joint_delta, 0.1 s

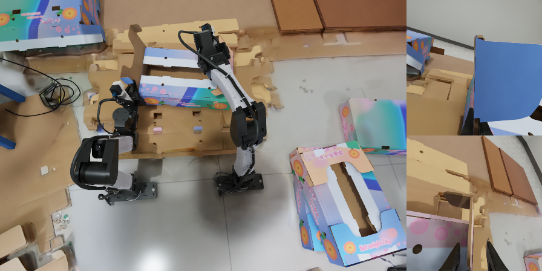R joints 18 107 98 -33 42 -12, 508 -187 267, 73 -47 -50, -11 -80 59, 29. L joints -7 86 21 72 -1 -17, 399 185 225, 99 -10 13, -14 -94 30, 3. Camera -151 -29 1017, 36 -6 -93, -8 -100 3

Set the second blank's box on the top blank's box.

R481521517532468483491 L500487504482495502497
